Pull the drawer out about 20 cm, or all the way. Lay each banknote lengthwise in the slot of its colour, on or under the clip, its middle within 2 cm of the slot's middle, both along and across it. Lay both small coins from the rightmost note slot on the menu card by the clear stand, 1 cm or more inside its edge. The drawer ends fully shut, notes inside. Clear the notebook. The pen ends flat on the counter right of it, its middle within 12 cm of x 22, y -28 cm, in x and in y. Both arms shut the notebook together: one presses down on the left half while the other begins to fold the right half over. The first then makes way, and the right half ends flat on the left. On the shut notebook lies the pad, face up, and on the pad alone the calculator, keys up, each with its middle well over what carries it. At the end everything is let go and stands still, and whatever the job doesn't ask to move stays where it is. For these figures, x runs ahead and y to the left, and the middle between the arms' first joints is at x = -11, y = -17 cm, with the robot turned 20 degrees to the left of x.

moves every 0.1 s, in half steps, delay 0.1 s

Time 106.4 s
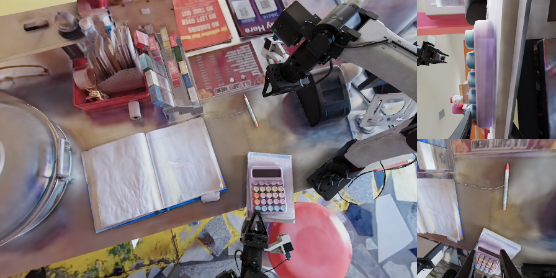C573 R543645328470595493591531528029 L538686250517506598494600495034

R495494496494496504500 L484510509498488489490
R494494498494496504500 L484506507498488493490
R496494500496498505500 L484504507499490497490
R496498500 L484502507501490498490
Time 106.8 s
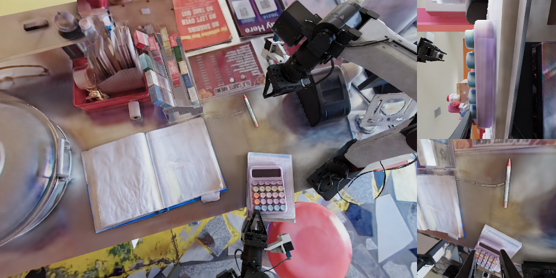C573 R543645327469595491590533529029 L538687250516506599499600494034

L485502505500492500490
L489502502500494500490
L489500502
L489500502
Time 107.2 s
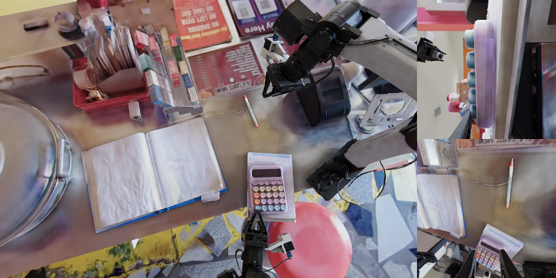C573 R543645327468594489590534529029 L538687250516506599499600494034

L489500502
L489500502
L489502502
L489500502
L489500500
L489500502
L489500502
L491500501
L493498502
L493498502
L493498502
L493498502
L495498502
L497498503
hold
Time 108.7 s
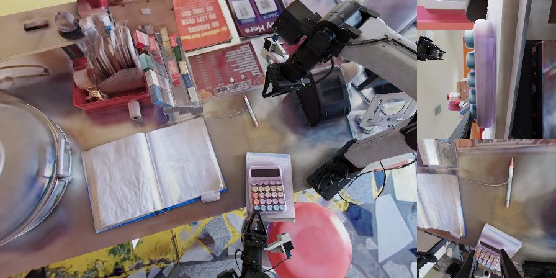C573 R543645327468594489590534529029 L537687250514506599499600494034

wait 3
R489504496503494499500
R476510491504488500500
R440522477514474503493
R405534468521460506493
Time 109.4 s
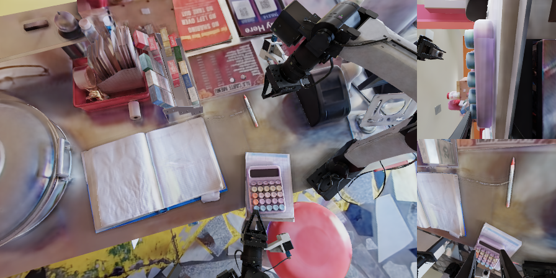C573 R541645326468594489589534531028 L537687250514506599499600494034

R368548458530446512489
R344554459535438516493
R331556460540434518489
R324552462543432521493
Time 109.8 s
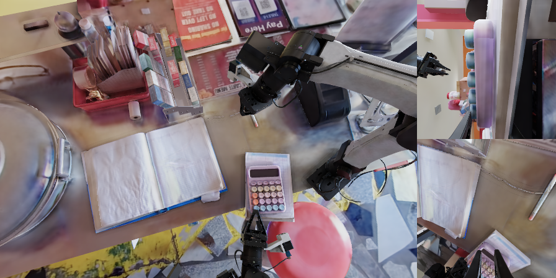C573 R523653315469595489575531559015 L537687250514506599499600494034

R320542467544432526493
R316532472544432530500 L500502500
R319530475540436529493 L500502500500500500514
R324534473539438526500
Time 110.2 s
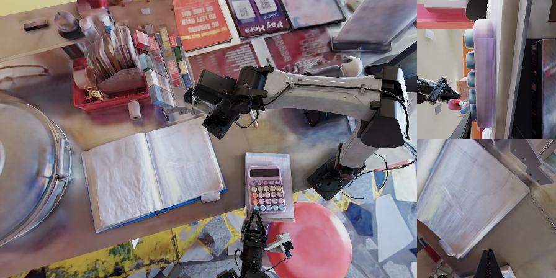C573 R499664306467594493547523585001 L537688250514506599499600494035

R330538473536444523500 L500504500500500500527
R339540474533448521500 L522478498506508483514
R345542474529450520500 L529476498507510481513
R349544474528452517500 L530468499509512478506
